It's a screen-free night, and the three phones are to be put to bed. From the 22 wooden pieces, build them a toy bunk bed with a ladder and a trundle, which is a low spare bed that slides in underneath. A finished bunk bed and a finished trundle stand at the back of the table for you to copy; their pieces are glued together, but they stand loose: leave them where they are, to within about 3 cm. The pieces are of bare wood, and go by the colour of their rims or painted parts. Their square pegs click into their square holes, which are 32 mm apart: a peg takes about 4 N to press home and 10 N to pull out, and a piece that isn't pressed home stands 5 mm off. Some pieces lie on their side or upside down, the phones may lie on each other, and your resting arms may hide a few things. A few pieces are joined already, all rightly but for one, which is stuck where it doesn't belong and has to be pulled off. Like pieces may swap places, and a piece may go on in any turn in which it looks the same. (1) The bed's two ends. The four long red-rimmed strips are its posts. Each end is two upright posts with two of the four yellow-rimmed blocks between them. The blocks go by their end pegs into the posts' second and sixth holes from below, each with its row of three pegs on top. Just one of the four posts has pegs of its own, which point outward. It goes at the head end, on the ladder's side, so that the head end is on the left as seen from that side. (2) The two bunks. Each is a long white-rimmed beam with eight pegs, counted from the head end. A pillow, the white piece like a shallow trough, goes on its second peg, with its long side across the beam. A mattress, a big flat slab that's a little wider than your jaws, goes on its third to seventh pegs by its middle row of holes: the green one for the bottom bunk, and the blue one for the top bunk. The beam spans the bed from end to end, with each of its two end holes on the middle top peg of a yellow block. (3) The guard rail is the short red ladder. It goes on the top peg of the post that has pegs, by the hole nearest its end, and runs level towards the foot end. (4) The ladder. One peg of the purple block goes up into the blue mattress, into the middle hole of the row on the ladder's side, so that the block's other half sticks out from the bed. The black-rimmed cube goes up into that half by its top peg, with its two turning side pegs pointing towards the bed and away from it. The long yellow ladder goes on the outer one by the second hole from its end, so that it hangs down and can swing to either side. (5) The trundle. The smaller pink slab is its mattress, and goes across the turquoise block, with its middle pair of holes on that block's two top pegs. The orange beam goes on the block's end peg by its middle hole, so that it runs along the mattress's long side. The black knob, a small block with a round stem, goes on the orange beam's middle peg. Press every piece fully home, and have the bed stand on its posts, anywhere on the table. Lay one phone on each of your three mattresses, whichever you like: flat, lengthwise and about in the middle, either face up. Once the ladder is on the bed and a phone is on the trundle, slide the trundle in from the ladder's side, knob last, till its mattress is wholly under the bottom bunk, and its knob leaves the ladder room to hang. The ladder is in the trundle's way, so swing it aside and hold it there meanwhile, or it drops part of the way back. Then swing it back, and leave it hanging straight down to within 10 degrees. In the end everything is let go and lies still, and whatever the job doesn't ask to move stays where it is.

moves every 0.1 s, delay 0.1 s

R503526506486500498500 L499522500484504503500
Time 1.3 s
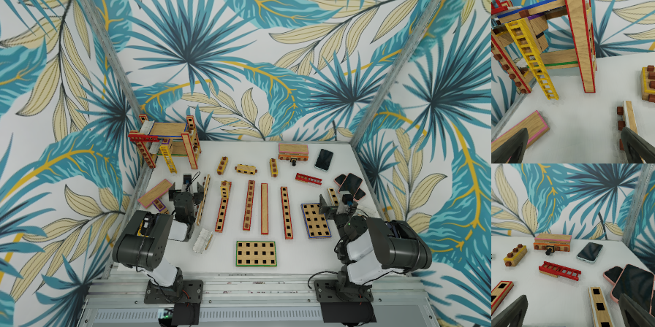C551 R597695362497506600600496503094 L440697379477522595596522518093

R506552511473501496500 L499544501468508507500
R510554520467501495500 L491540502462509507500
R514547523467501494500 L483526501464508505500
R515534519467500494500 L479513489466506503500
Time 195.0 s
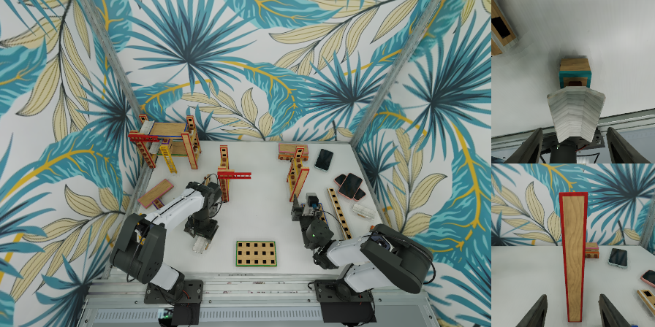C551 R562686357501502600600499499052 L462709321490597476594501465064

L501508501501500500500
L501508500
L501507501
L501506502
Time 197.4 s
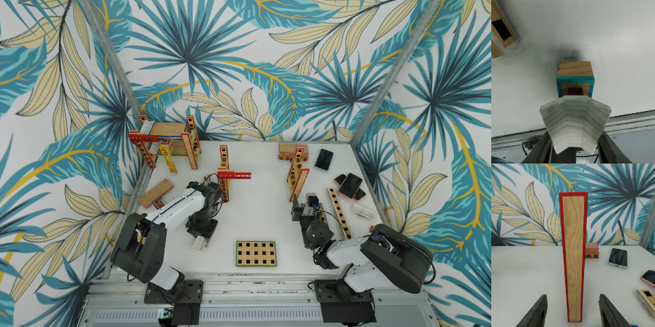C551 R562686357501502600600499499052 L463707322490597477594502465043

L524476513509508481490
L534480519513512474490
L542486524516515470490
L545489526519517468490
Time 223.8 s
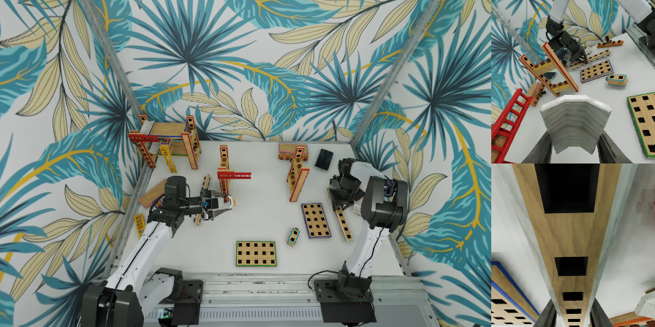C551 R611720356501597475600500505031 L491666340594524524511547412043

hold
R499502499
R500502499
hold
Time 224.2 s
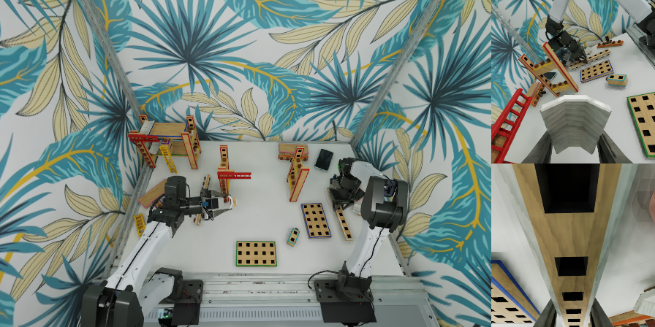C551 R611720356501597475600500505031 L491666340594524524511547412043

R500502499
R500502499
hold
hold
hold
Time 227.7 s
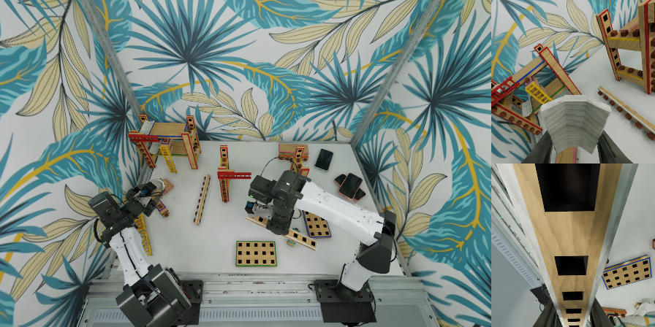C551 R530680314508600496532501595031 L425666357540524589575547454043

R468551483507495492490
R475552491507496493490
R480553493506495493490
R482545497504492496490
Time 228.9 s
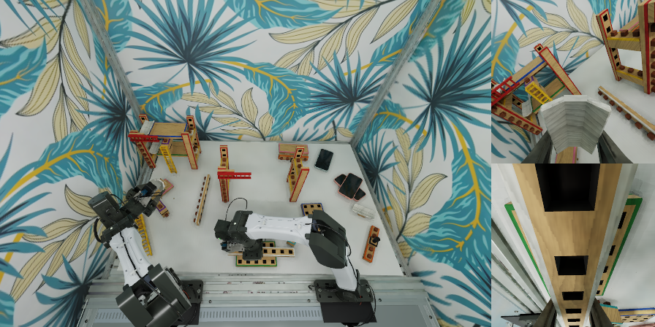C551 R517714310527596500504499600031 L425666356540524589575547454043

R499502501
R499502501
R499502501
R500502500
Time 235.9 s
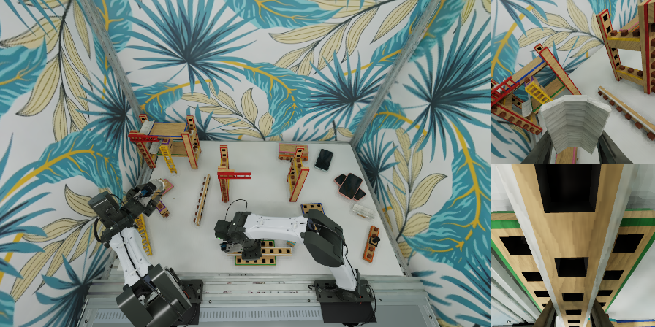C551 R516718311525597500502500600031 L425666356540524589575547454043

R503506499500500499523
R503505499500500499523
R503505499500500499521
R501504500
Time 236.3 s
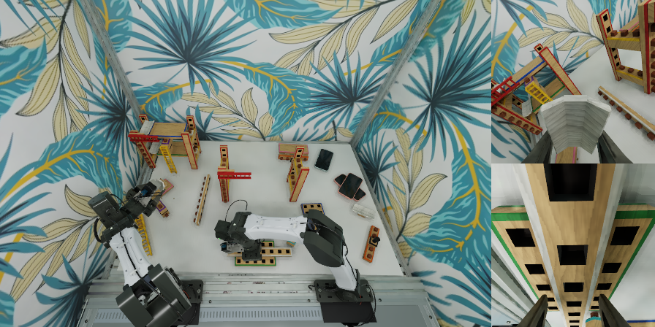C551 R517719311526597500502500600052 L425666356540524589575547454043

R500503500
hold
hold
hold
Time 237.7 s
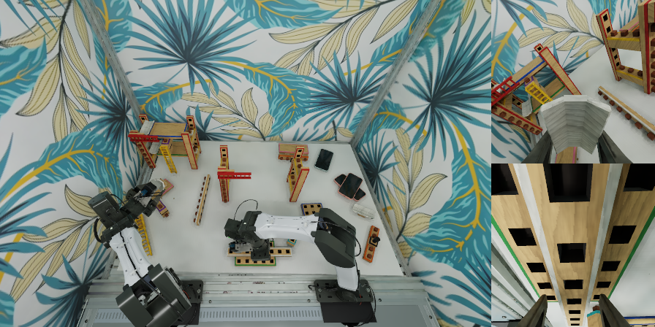C551 R526718311525597499502501600053 L425666356540524589575547454043

R506500504502498502500
R505501503501498501500
R507502502
R507502502500499499500
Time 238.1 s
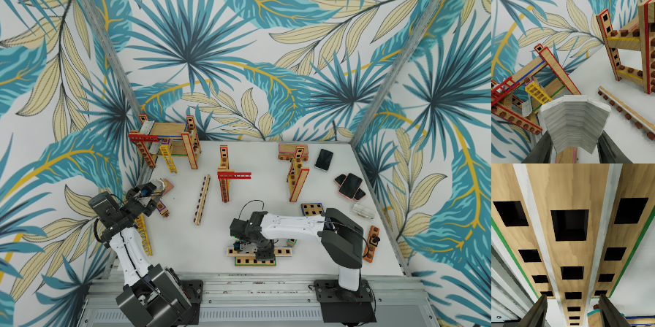C551 R529718311525597499502500600053 L425666356540524589575547454043

R507501502
R507500502
R507500501
R504499502
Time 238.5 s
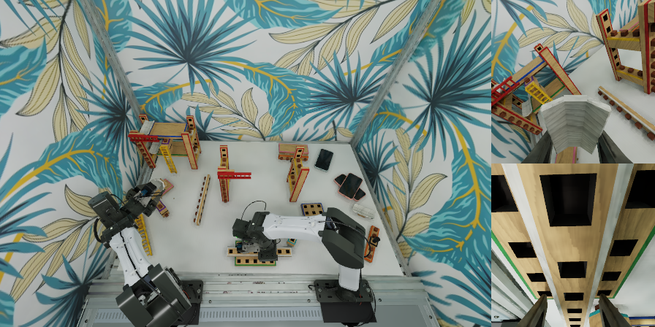C551 R532719310526597499503501600053 L425666356540524589575547454043

R501499502
R500499503
R500499502
R500498503
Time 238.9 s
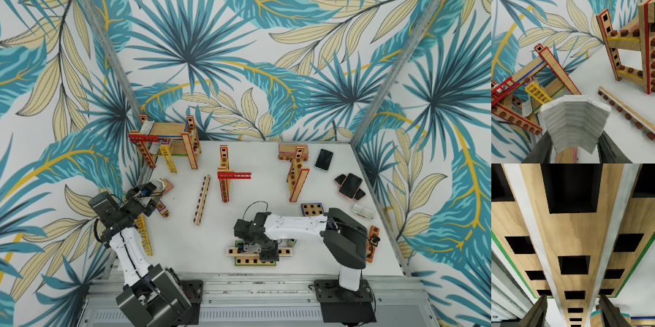C551 R532719310525597499503501600053 L425666356540524589575547454043

R500498502
R500498502500499500460
R500499501500500500460
R500499501500500499465
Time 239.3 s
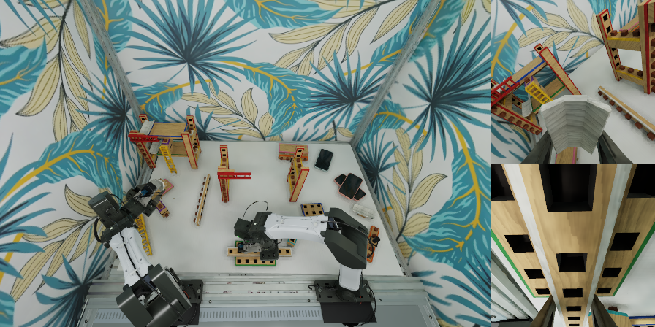C551 R532719311525597499502500600031 L425666356540524589575547454043

R500499501500500499470
R500499501500500499470
R500499501500500499470
hold
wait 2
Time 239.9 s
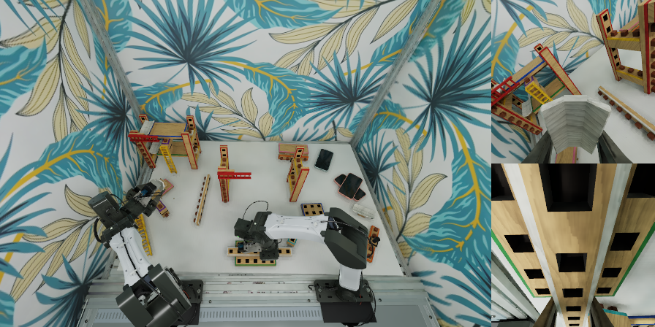C551 R532719311526597500501500600031 L425666356540524589575547454043

hold
R498501499
R499502499
R499502499
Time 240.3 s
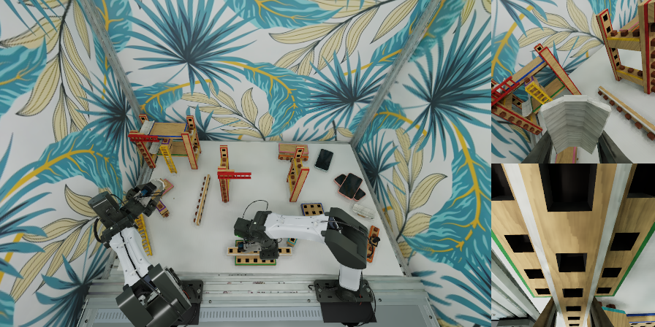C551 R532718311525597500501500600031 L425666356540524589575547454043

R500502499
R500502499
hold
hold
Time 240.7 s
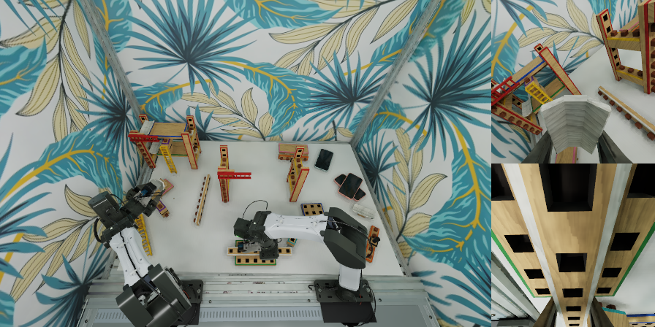C551 R532719311526597500501500600031 L425666356540524589575547454043

hold
R503491497499501499490
R506482495498501497490
R503475496498501499490
R499471497498502501490
R496471497498504506490
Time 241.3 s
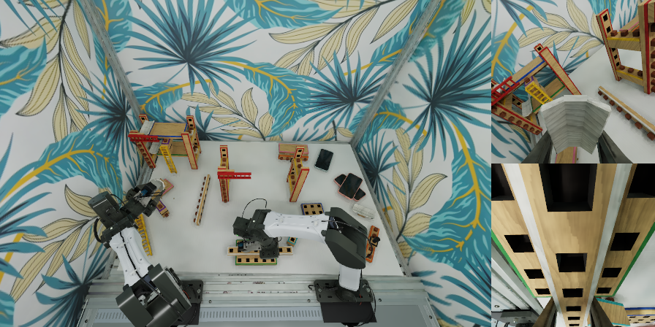C551 R532715311528596499501501600031 L425666356540524589575547454043

R495470496497506510490
R495469496497510515490
R494468498496512519490
R493468500495515525490 L515496502506508505490
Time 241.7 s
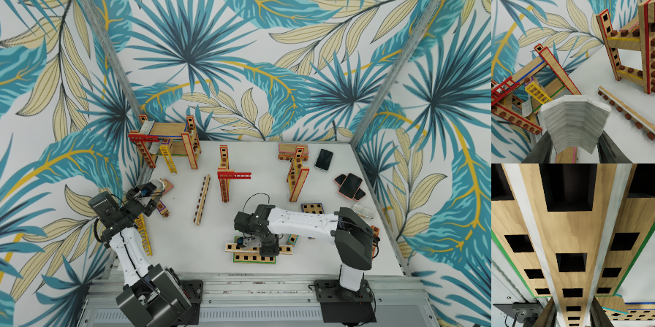C551 R531708311518598495508504600031 L425666356540524589575547454043

R492470499494517528490 L531492505512516509490
R494471499494518531490 L554494502516526511490
R492471500494518534490 L570496498518532511490
R488469503495518538490 L576497489520534511490
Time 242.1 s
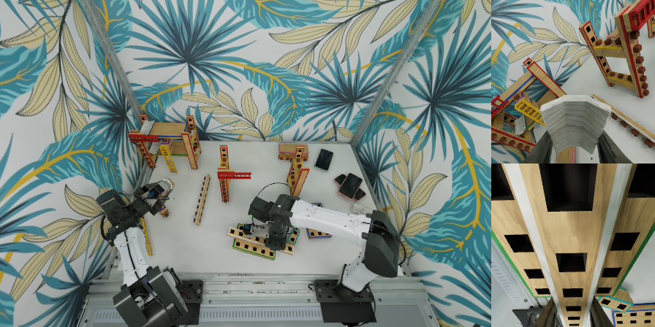C551 R532699312492599489524512596031 L438667357556519581562555444043

R484466506496517541490 L575496482521534511490
R477464511498515543490 L571496477524533511490
R472461515501513545490 L567496474525532510490
R468458520503511547490 L563498473527530510490
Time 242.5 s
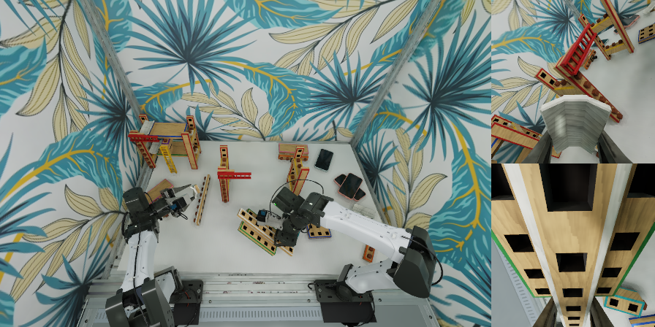C551 R533692315459591492537525590031 L462668351580512559535570438043

R466454523505509548490 L561497474530529510490
R466448527508506549490 L560496478534527509490
R466444529511503549490 L561496482536525508490
R471443529513500547490 L563508490528522505490
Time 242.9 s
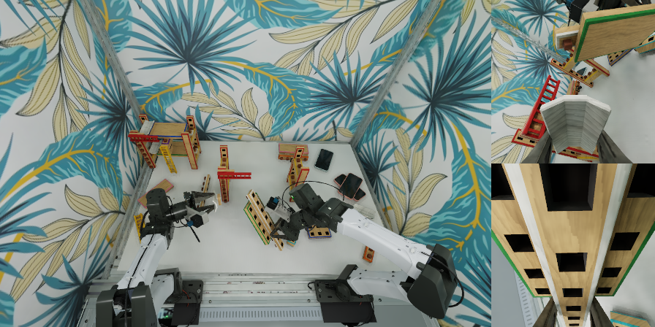C551 R528686321429571502538536585031 L483670341595507531510586450043

R475443528515498545490 L565517497521519504490
R481443524516495541490 L557519500513511502490
R486442518517493538490 L549513501510505501490
R496451513516494532490 L540498497510503499490
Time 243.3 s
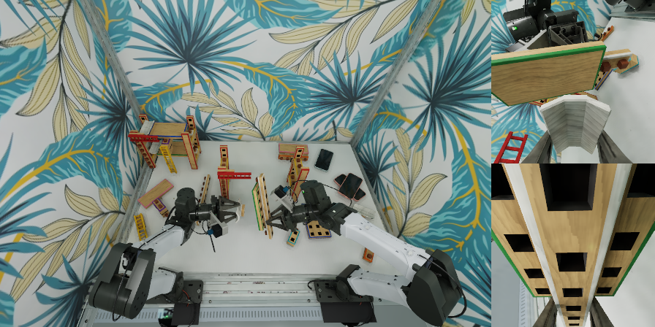C551 R524679330411545509530543585031 L503678337599508510497591458043

R504464509515496525490 L537494492508504499490
R505472503512496518490 L525492496506501498490
R500472499512496514490 L514491503505499498490
R496470496512495512490 L506491508504497498490
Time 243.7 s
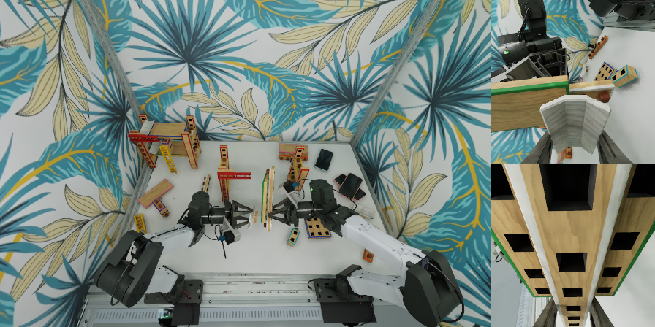C551 R526676334406533511525544586031 L511679333600508505495592462043

R496473496512495510490 L504492508503497499490
R497477495511496508490 L504492507502497499490
R498479495510496508490 L504492506502498499490
R498481497510497507490 L503494504
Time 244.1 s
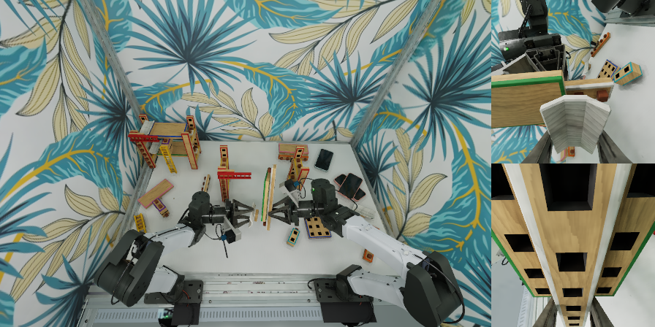C551 R526674333405529510522542588031 L511678334600507507496593463043

R498485500508498506490 L502496502
R498490502506499504490 L501498501
R499494502504500502490
R499497502
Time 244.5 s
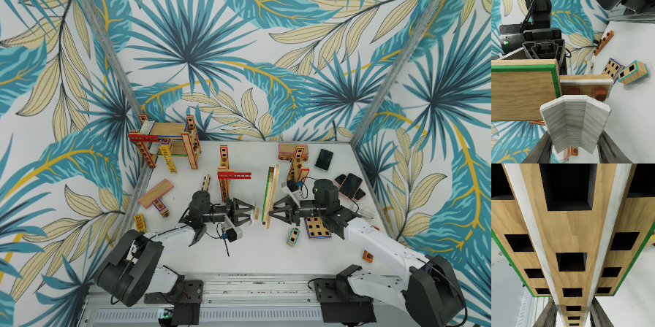C551 R525670332403523509518537591031 L512677335600506507497593464043

hold
hold
R501501502
R501501501
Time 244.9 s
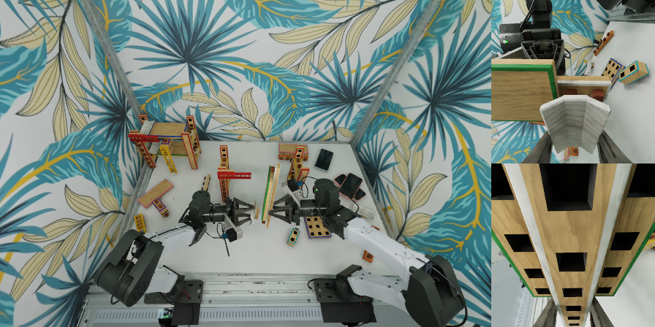C551 R525669333403523510517536592031 L512677335600506507497593464043

hold
L503498499501501500490
L506496498501502499490
L505497498
L502499499
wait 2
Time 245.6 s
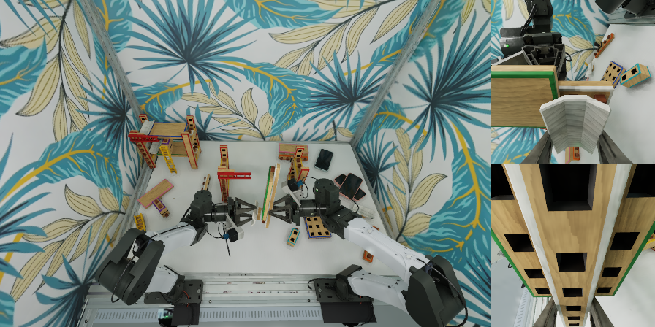C551 R525669333403523510518536592031 L513676334600506506497594465043

hold
hold
hold
hold
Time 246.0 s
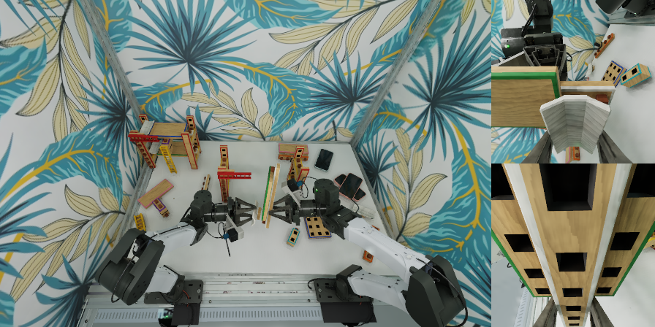C551 R525670333403523510518537591031 L513676334600505506497594465043

hold
L500501500
L501502500
L501503500
L501503500
L501502500
L501502500
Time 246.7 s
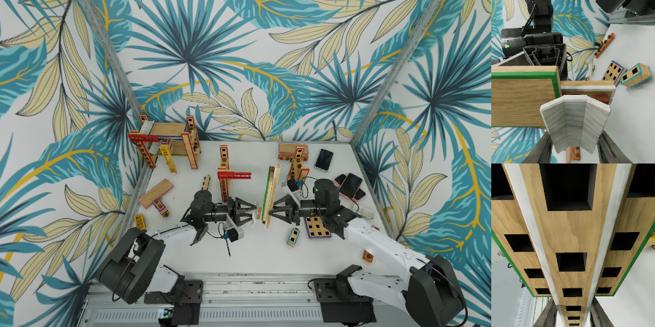C551 R525670333403523510518537591031 L514676334600505506497594465043

L501502500
L501502500
hold
hold
hold
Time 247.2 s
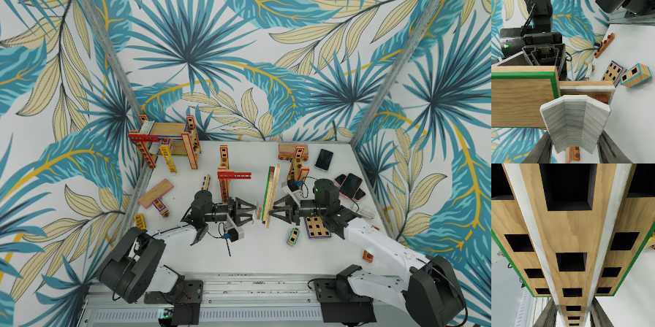C551 R525670333403523510518537591031 L514676334600505506497594465043

hold
L502501499
L504500499
L507500498
L507500499
L507499500
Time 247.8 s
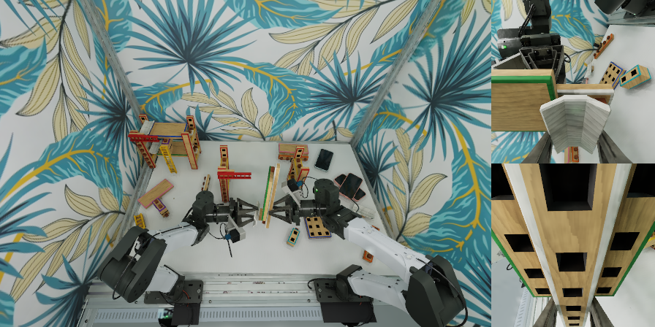C551 R525670333403523510518537591031 L516677333600506505496593465043

L506498501
L505497501
L504497500
L504497499
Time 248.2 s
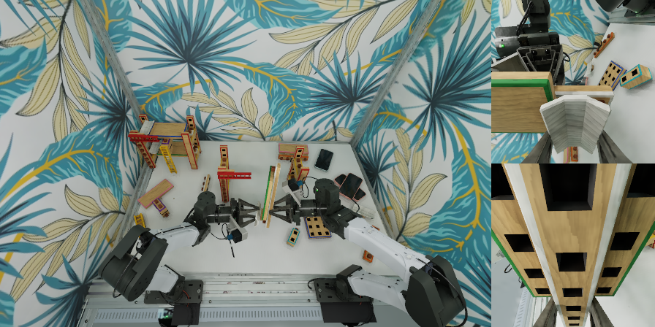C551 R526670333404524511520537591031 L516677334600506507497593464043

R498499499 L504496499
R498499499 L504496499
R498499499 L504496499
R498499499 L504496499
R498499499 L504496499
R498499498 L503496498
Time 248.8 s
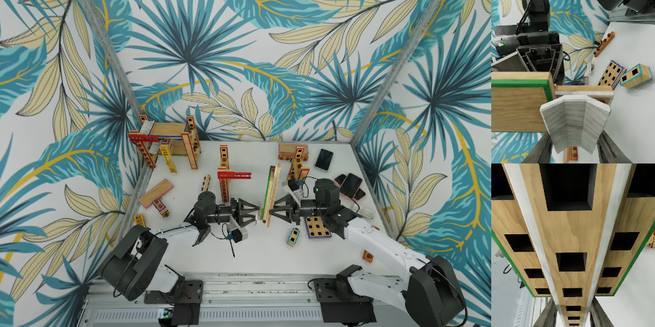C551 R526670334404524512520537591031 L516677334600506507497593464043

R498499498 L503496498
R498498498 L503496498
R498498498 L503496498
R498498498 L503496498
R498500497 L502495499
R497500496499498500490 L501494500502501499490
R497503495498497500490 L501492501503500498490
R497505494497497500490 L501489503504500498490
R497507493496497499490 L501486504505499497490
R497509492495497499490 L501484505506499497490
R497511491494497498490 L501481506506499496490
R497512490493496498490 L501479507507499496490
R497509492495497499490 L503483504506500497490
R498506494497497499490 L504487501504500498490
R498505494497497500490 L505488500504500498490
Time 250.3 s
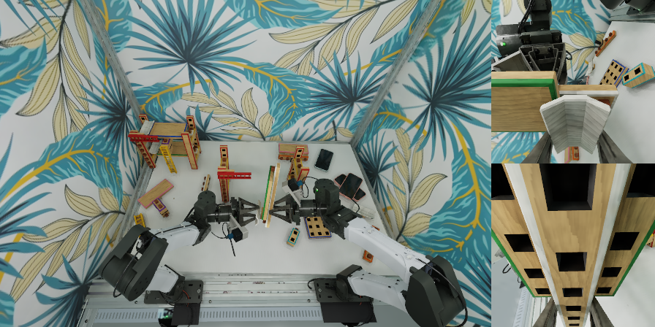C551 R526670334404525512521537591031 L516676335600506508497593464043

R498503495498497500490 L505491499503501498490
R498501497499498501490 L505494499502501499490
R498499497500498501490 L505497498501501500490
R498497498501498501490 L504499497500501500490
